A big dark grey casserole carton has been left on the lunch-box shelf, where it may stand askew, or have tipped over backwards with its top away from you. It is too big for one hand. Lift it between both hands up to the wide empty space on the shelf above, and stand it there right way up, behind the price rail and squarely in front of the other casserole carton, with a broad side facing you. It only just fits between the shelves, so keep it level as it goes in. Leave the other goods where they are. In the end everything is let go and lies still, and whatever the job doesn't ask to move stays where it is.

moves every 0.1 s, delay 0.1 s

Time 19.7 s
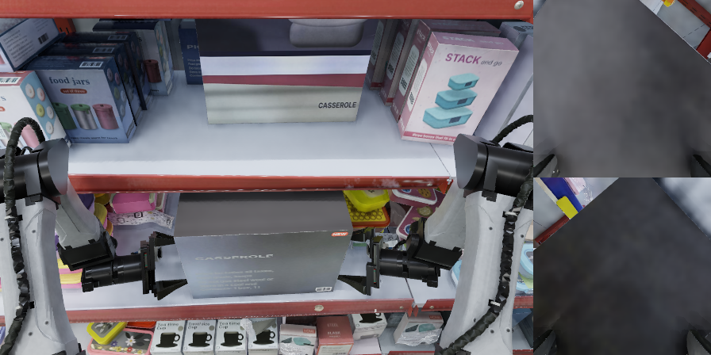C543 R538664357411532533504577437093 L453663353593521530497422562093

R453461467499487528500 L534481482496507487500
R453462468498487528500 L535481481495507487500
R453462468498487528500 L535481481495507487500
R453462468497488528500 L535481480494507486500
R453462469497488528500 L535481481495507486500
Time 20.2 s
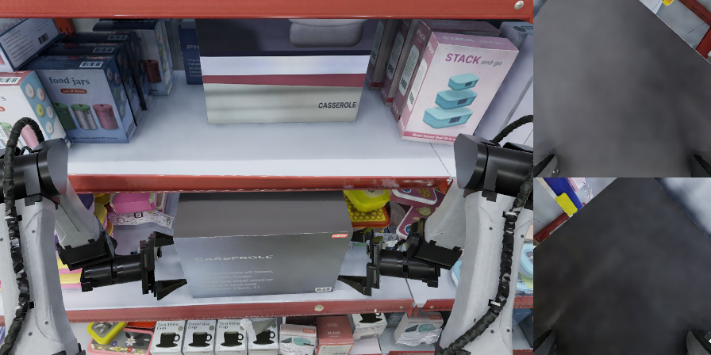C543 R538664357411531532505578438093 L453662353593521530498421561093

R453462469497488528500 L536482480494507486500
R453462469497488528500 L536481480494506486500
R453462469497488528500 L536481482495506487500
R453462469497488528500 L535481482495506487500
R453462469497488528500 L535481482495506487500
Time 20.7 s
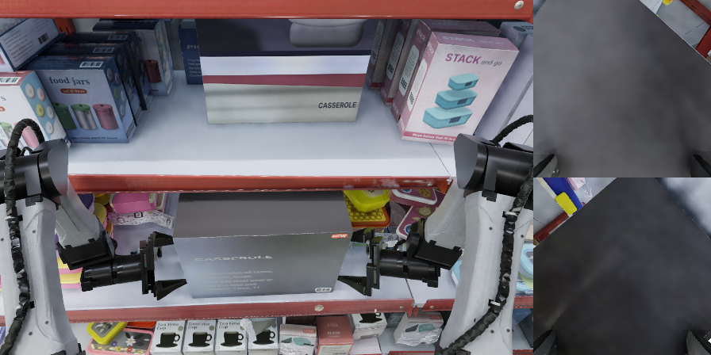C543 R537664357410531532505578438093 L453663353593520530497421561093

R453462470498488527500 L536481482495507487500
R453462470498489527500 L536481482495507487500
R453462470498489527500 L536481482495507487500
R459458475499490527500 L531477485495506487500
R465454481501490526500 L527473489495505487500
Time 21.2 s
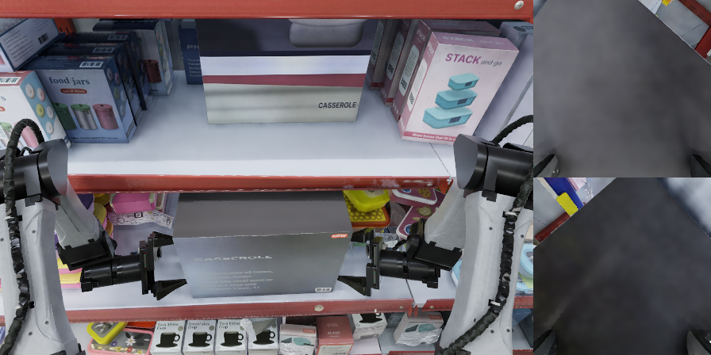C543 R537664357411531533504578438093 L453663353593520530497421561093

R465452482499489527500 L529470488494505487500
R464450483498490527500 L530469487492504486500
R463449482497490527500 L531467486492504486500
R462449481496492527500 L531465488492505486500
R462448483495492527500 L531462489492505487500
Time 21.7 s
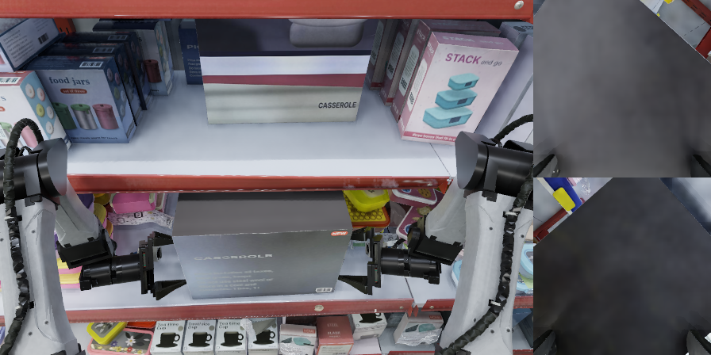C543 R537663357409531528506576436093 L453662352594520529497423563093

R462447483495493526500 L531461489492505487500
R461446483494493526500 L532459487491505487500
R461446481492493525500 L533459486490505487500
R462447481491494524500 L532460485489505487500
R464448480489495523500 L530461484487504487500
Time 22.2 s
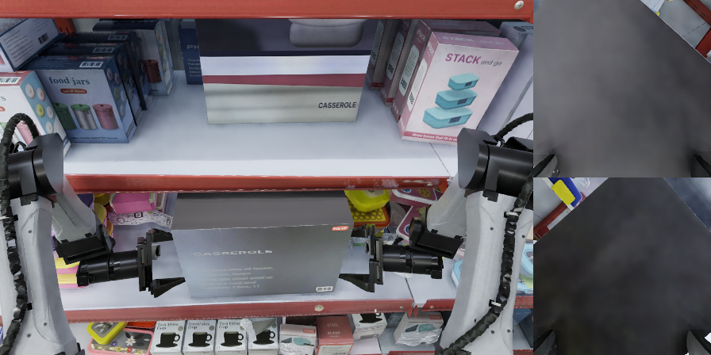C543 R537660356408529525505574433093 L453658352594521528497425566093

R464451475487495522500 L531463480485504487500
R463453472484495522500 L532465475483505487500
R465455467483496521500 L532467470481505487500
R466457463481498520500 L531468466480505486500
R468458457480498519500 L531467459479505487500
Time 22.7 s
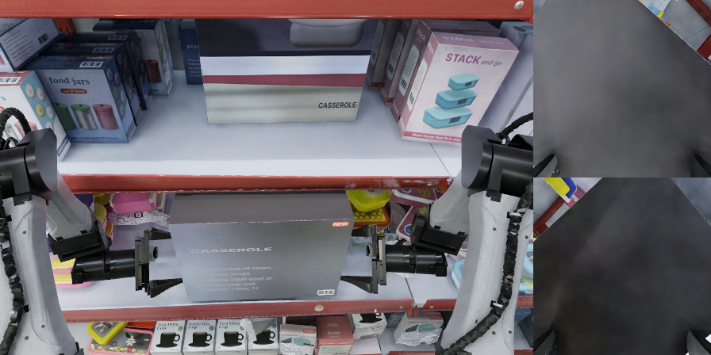C543 R537657352407528522504570429093 L453656349593523527497429570093

R470458454479499518500 L531467453478504487500
R471458451479499518500 L531466447477504487500
R472458448479499517500 L530466444478504486500
R472458447481499517500 L530465443480504486500
R473458446482499516500 L529465441481504486500
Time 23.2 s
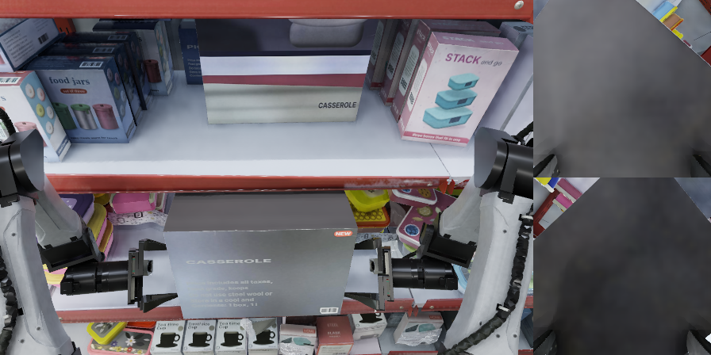C543 R537655341406529520503564423093 L452654339593526525498435576093

R474457446484499516500 L529462441484504487500
R474456446486499515500 L529461441485504487500
R473450450488499515500 L530456446487505488500
R472446453488498515500 L530451449488505488500
R472438461488497515500 L531443457488506488500
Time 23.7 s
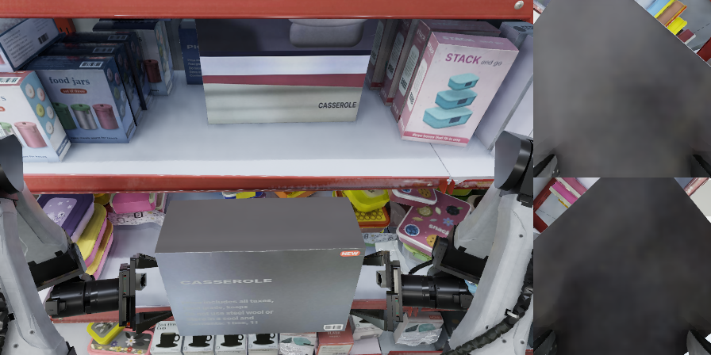C543 R537650331407528522504569427093 L453650329593525527498430572093

R472433466487497515500 L532439462488506488500
R472443468485497516500 L532448465485506487500
R472440469484497515500 L531446467484507487500
R472438470482497515500 L531444467483508487500
R473430472482497514500 L531435468483507488500
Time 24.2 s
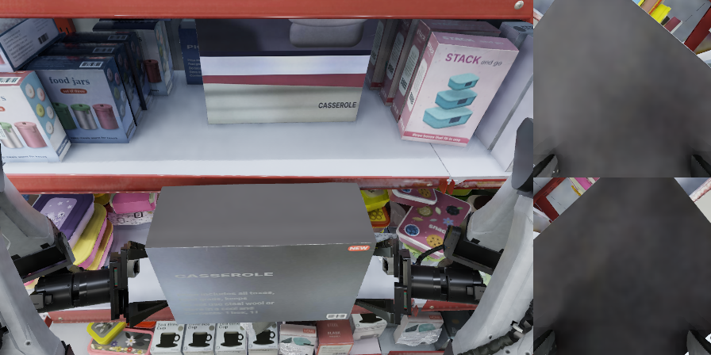C543 R537637331407526524504575435093 L453636329592524530499424565093

R473440472482497514500 L531445468482507488500
R473441474482497514500 L531445469482507488500
R473440475482497514500 L530445471482507488500
R474431477483498513500 L530437472483506489500
R474427478485499513500 L530433474484505489500
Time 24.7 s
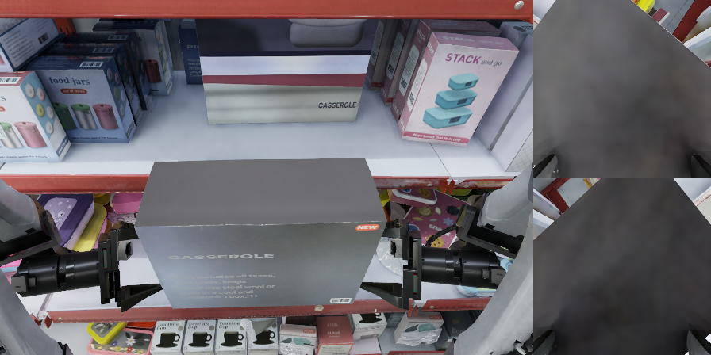C543 R537622331407526527504578438093 L453621329592523532499421561093

R474429480485499513500 L530435475485505489500
R473432480484500514500 L530439476484505488500
R473433480484500514500 L530440477484504488500
R473431481486500515500 L530437478485504488500
R473429483487500515500 L530435479487503488500
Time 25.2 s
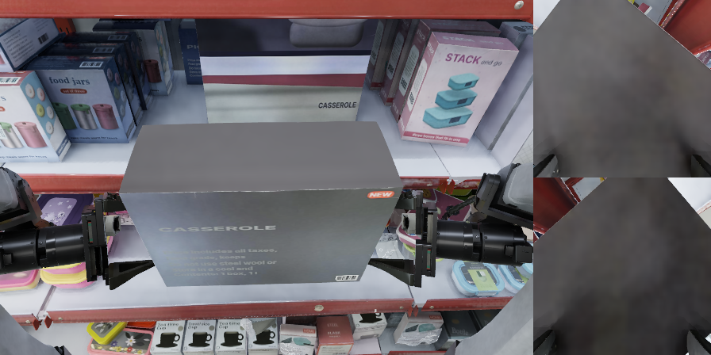C543 R538605332409527531504581441093 L453604330590524536499418558093

R472430483488500516500 L530436480488503487500
R472431483490501516500 L530439481489502487500
R471430483491501517500 L529439482491502486500
R470429483492500518500 L529437482492502486500
R470428485494500518500 L529436484493502485500
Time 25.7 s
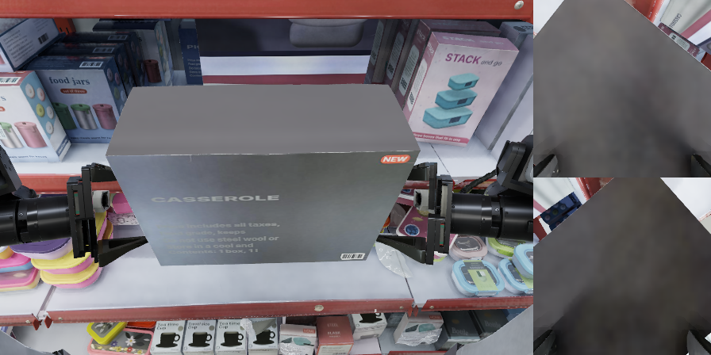C543 R538593333410527534503582443093 L453592331589525538499417556093

R470427485495500519500 L530435484494502484500
R470437482494500519500 L530445482493502484500
R470446481494499520500 L530454480493503483500
R470453480494498520500 L530462479493504483500
R470455480495497520500 L529464480494504483500
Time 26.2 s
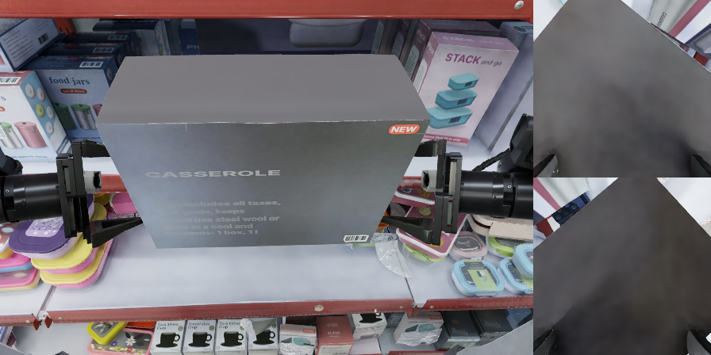C543 R538585335411528537503583444093 L453583332588525540499417555093

R470455480495497520500 L529464480494504483500
R470455480495497520500 L529464480494504483500
R470455480495497520500 L529464480494504483500
R470455480495497520500 L529464480494504483500
R472450479497498519500 L528459478496503485500
R473445477499499518500 L526454477498502486500
R473439477500499518500 L527448477499502485500
R472435477500500518500 L527445478499502485500
R471436480500498519500 L527446482499503484500
R470438484500497520500 L527448485499504483500
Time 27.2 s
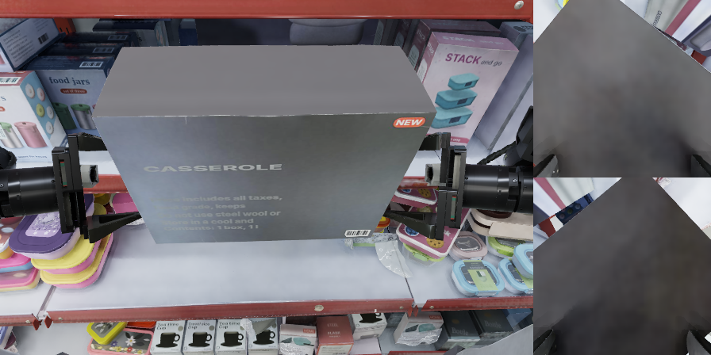C543 R538580335412529539503584446093 L453579332587526542499415553093

R470444491500494521500 L528453492499507483500
R469447498501493522500 L529456499500508482500
R469452505500491522500 L530461506499510481500
R468455509499491522500 L531464510499510481500
R467454513499490522500 L531464515499511482500
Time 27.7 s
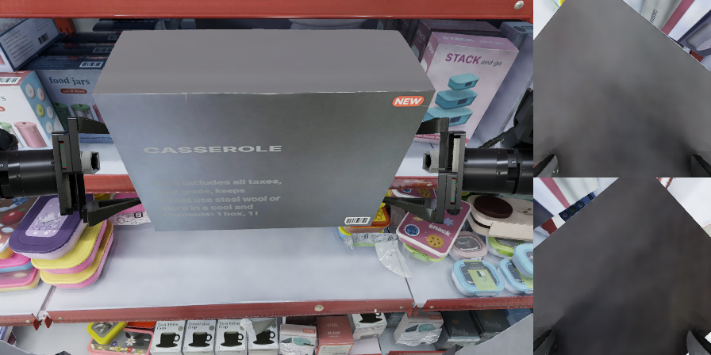C543 R538579340411528535504583444093 L453577336589525539499417555093

R466452516500490521500 L531462518500510482500
R467448520499492520500 L532458522500510483500
R468446521498493519500 L533456524499510483500
R470445524499495517500 L536456527500510483500
R473447528499495516500 L538457529501511483500
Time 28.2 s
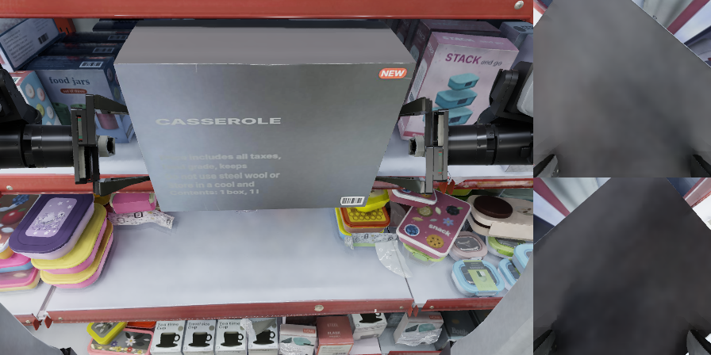C543 R538579354408527528503577437093 L453577351592525532499422563093

R478451530498497515500 L543459527500511484500
R482452532498499514500 L547460528499512485500
R482455530499500511500 L549464526501511487500
R480456528500500509500 L549467526502510490500
R477458525505500507500 L546469524509509494500
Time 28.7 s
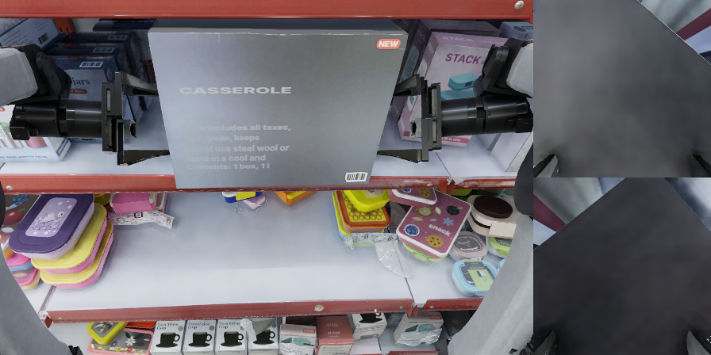C543 R544579370412534532502571430093 L459577365592525529497431572093

R473459522510499506500 L544470523515508498500
R471462516513499506500 L540470518518508499500
R470463512514498504500 L538470514519508498500
R473467502513498505500 L541474501518511496500
R475470496512497505500 L544477491516514493500
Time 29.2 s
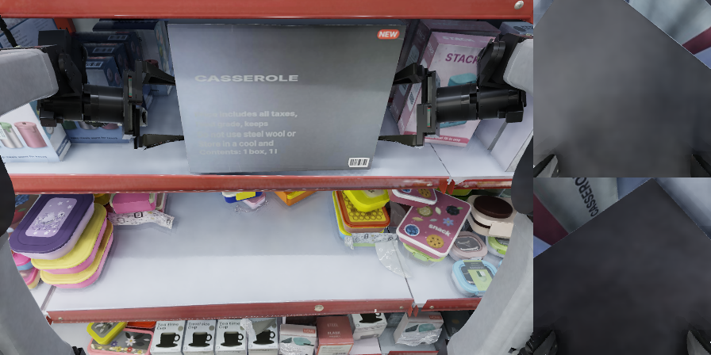C543 R546580379418538542502575434093 L461579375588531536498427569093

R476471491511496506500 L546474483515516491500
R477471491509495507500 L546474479513516491500
R479472490507494507500 L545474478511516491500
R480472490506494508500 L544475478510517491500
R480473489505494508500 L544475478509517491500
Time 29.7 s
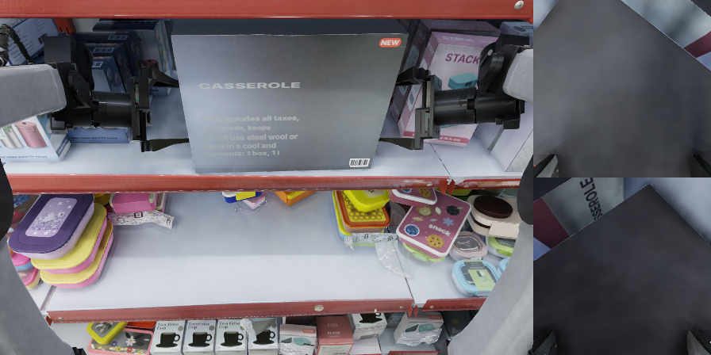C543 R547582380421539547502579438093 L462581376589528537498423564093

R481475488505495508500 L543476477508517492500
R482476488505495508500 L543477476508517492500
R481476488505495508500 L542477476507516492500
R481476488504494508500 L542477476507516492500
R480477488504494508500 L542477476507517492500
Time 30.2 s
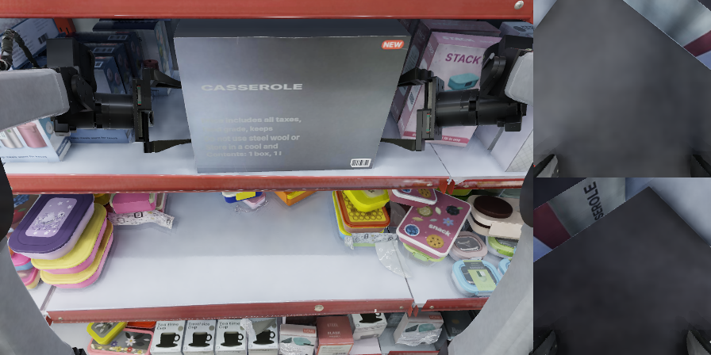C543 R548582380422539549502580440093 L463581376589527537497422563093

R480477488503494508500 L542477476507517492500
R480477488503494508500 L542477476507517492500
R479477488503493508500 L542477476507517492500
R479477488503493508500 L542477476507517493500
R479476488503493508500 L541477476507517493500
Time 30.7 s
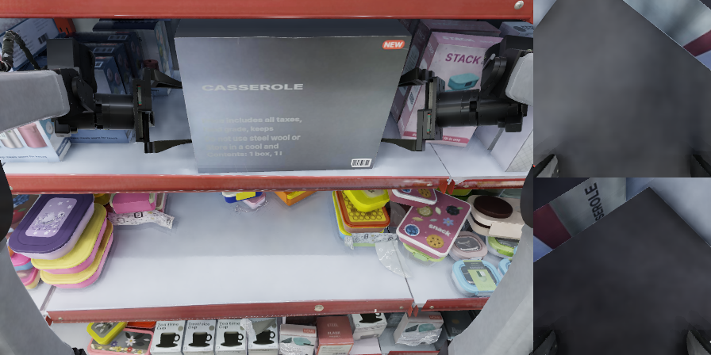C543 R548582380422539549502580440093 L463581376589526537497422563093

R479477488503493508500 L541477476507517493500
R479477488503493508500 L541477476507517493500
R479477488503493508500 L541477476507517493500
R480481490502494507500 L533482479505513494500
R482486491500495505500 L524487482504509496500
R483491493499496504500 L517492485503505498500
R485496494497497503500 L509496487501501500500
R496499498498503498500 L501498492501498502500
R507502502499509492500 L493500497501495504500
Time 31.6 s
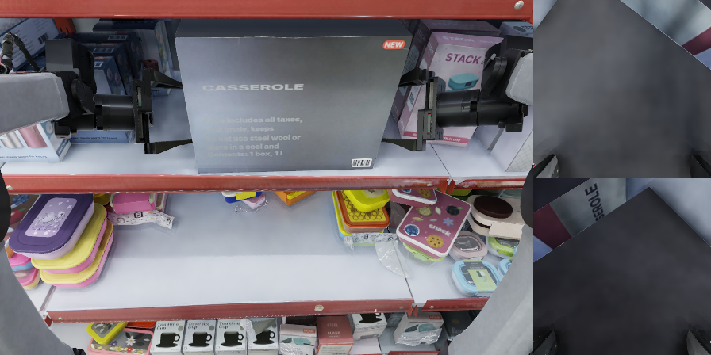C543 R548582380422539549502580440093 L463581375588527539497421561093

R514501499499511491500 L488500494500495503500
R520501497499512490500 L482499490500495503500
R521500483499510492500 L480498477501496503500
R523498469499509494500 L480496466502496503500
R524495459500508495500 L479494459504495503500
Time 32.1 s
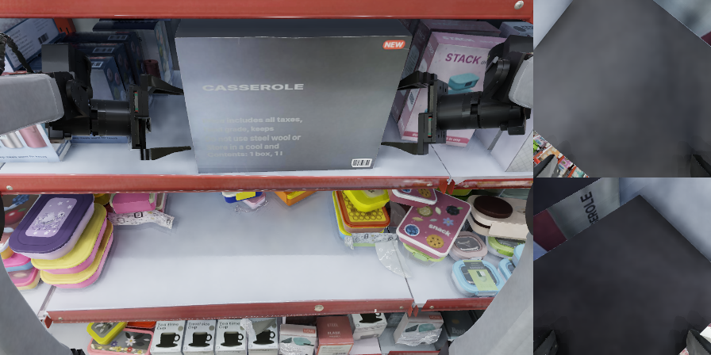C543 R549583377426543552503579438093 L462582370589528537498423564093

R524489457502507495500 L480491457504495504500
R523486457504505494500 L482491458504496504500
R519488459504504494500 L484492461504496504500
R516492469503504495500 L487497471503496503500
R513493473502503495500 L489499475502496503500
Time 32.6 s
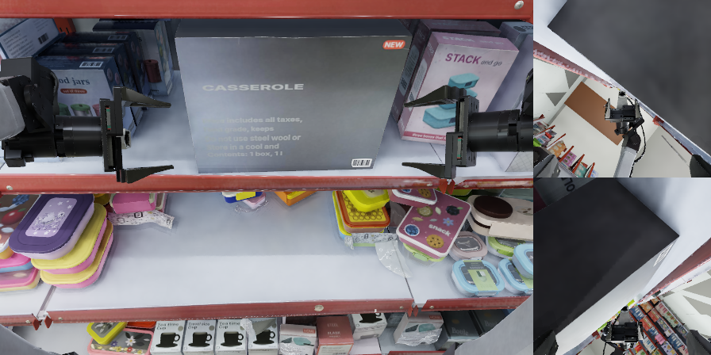C543 R554580359428544553501578438093 L459578352588527538497422562093

R512494477502504495500 L490499479502496504500
R513494478502504495500 L489498481502496504500
R512493480502504495500 L489498483502496504500
R512494483502504495500 L489499486502496504500
R511495486502504495500 L490500488501496504500
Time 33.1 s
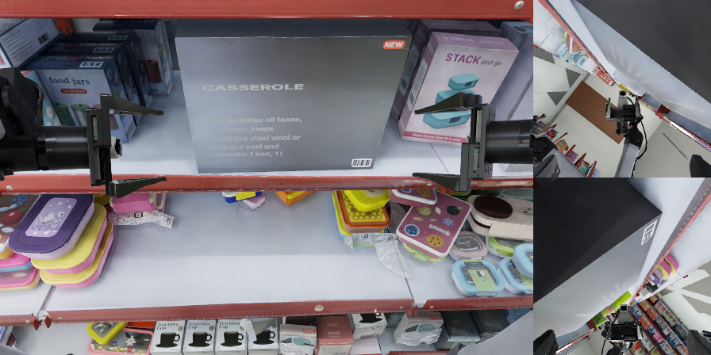C543 R554578352427543553502579438093 L459576345588527538497421562093

R512495488502504495500 L490500489502496504500
R511496488502504495500 L490500490502496503500
R512497488501505495500 L490501491502496503500
R512496489502505495500 L490502491501496503500
R511497492502505495500 L491502494501496504500
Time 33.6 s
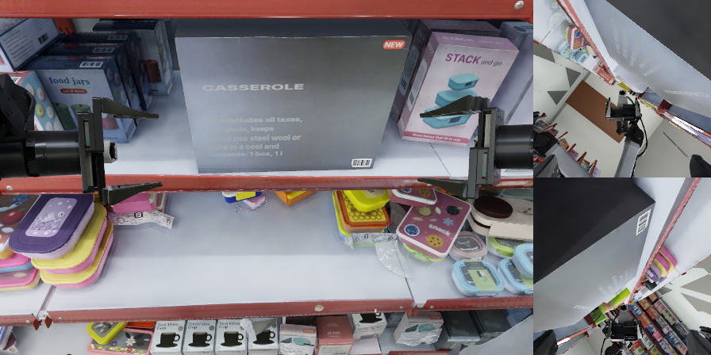C543 R555577348427543553502579439093 L458575341589527538497421562093

R510498494501504495500 L491502497501496504500
R510500496501504495500 L491502499502496504500
R511500498501504495500 L491503500502496504500
R512499499501505495500 L490503500502495504500
R512499499501505495500 L490503501502495504500
